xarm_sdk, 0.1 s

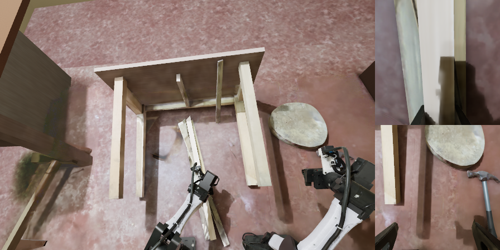R 272 -391 312, 48 -1 -87, 0 -100 1, 92. L 266 66 37, 24 3 -97, 14 -99 1, 31. Camera 142 -3 1150, 40 11 -91, -3 -99 -14
right.set_servo_cartesian([271.8, -391.2, 312.3, 179.1, -29.0, 0.2])
right.set_gripper_position(850)
left.set_servo_cartesian([266.1, 66.1, 36.6, 179.6, -14.2, 8.0])
left.set_gripper_position(286)

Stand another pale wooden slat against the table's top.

right.set_servo_cartesian([271.8, -391.2, 312.5, 179.1, -29.0, 0.2])
left.set_servo_cartesian([265.3, 68.3, 54.9, 180.7, -14.1, 7.7])
left.set_gripper_position(0)
